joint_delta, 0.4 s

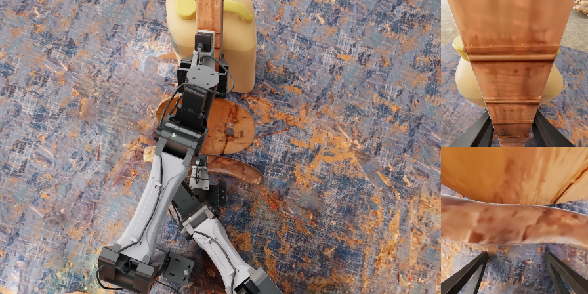R joints 61 110 63 -23 21 37, 241 146 17, 46 12 -88, 33 -94 5, 92. L joints 1 92 87 -25 -9 -10, 489 219 296, 84 18 -51, 24 -97 6, 51. Camera 212 78 1137, 12 5 -99, 38 -92 0

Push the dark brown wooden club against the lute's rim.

R484505515535497482499 L497490499498491501459
